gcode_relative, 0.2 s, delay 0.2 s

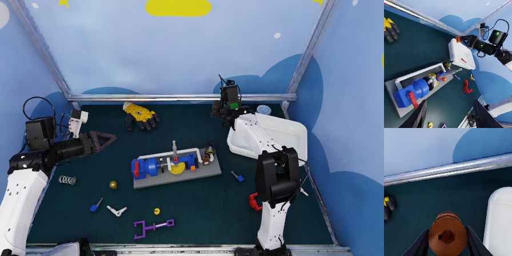R 546 -185 200, 76 12 -63, -3 -97 -23, 44. L 307 213 301, 56 -74 -38, -33 -61 72, 59. Camera -125 -58 883, 64 -1 -77, -1 -100 0

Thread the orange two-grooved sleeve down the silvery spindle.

T1 G91 G1 X-5.2 Y21.1 Z11.9 A1.9 B-2.4 C2.0 S0.0
T2 G91 G1 X7.4 Y-3.4 Z7.1 A-2.5 B3.7 C1.1 S59.5
